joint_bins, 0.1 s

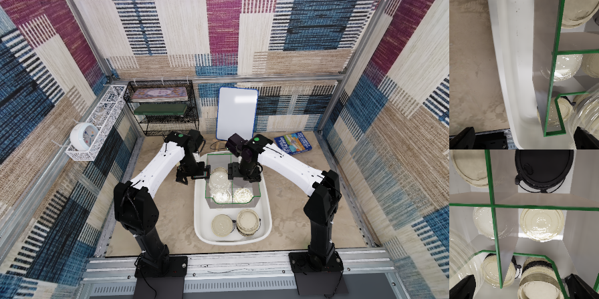R joints 44 110 109 -79 -2 46, 285 -23 184, 8 14 -99, -2 -99 -15, 80. L joints -23 100 96 -85 8 -21, 285 163 184, -6 -13 -99, -2 -99 14, 92. Camera -138 43 891, 64 0 -77, -3 -100 -2

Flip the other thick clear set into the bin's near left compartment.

128 127 127 129 128 128 222 128 127 126 129 128 128 255
